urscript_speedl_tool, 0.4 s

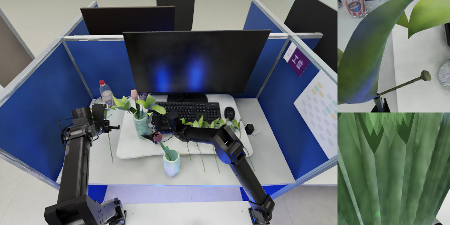R -146 750 509, -97 21 8, 8 1 100, 72. L -305 628 460, 1 70 71, 100 4 -6, 3. Camera 854, -1 77 64, 100 2 0

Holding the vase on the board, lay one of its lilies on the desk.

speedl(in_tool([0.000, 0.000, 0.000, 0.00, 0.00, 0.00]), a=5) # right
rq_move(65) # right
speedl(in_tool([-0.062, -0.025, 0.082, -0.01, -0.46, 0.02]), a=5) # left
rq_move(255) # left
